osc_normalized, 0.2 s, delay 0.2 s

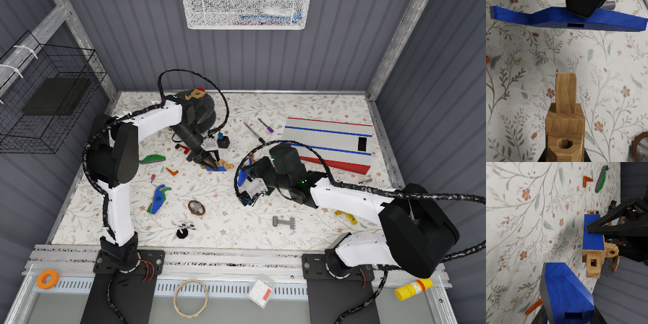R 248 -40 116, 46 70 -55, 35 42 84, 33. L 291 63 90, -31 -56 -76, -94 32 15, 22. Camera -189 -47 818, 56 3 -83, 3 -100 -1

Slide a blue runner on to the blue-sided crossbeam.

[0.002, 0.017, -0.008, -0.001, -0.004, 0.002, 1.00, -0.002, -0.003, 0.002, -0.009, 0.003, -0.008, 1.00]
